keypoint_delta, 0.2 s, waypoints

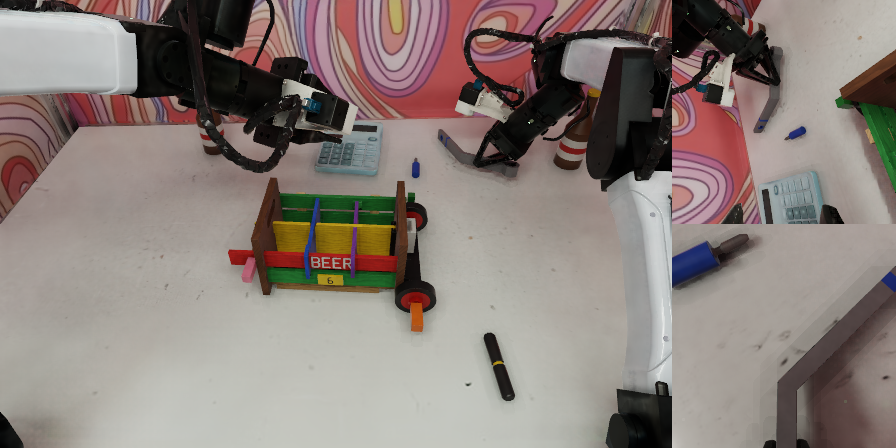R 254 467 673, -49 84 23, 54 9 84, 8. L -9 284 498, 78 52 33, -30 79 -54, 36. Camera 495, -2 68 74, 100 3 0

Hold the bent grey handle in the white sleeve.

R470448465495494506488494493 L500500501499504496502497501
